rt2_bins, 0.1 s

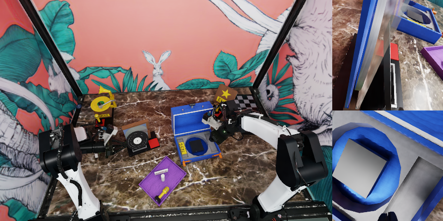R 328 -183 75, 14 36 -92, 62 -76 -20, 0. L 329 244 60, 17 -93 -33, -90 -29 34, 16. Camera -86 54 827, 63 -3 -78, -6 -100 -1

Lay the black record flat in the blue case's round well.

0 128 128 128 128 128 128 255 128 126 127 128 128 127 213
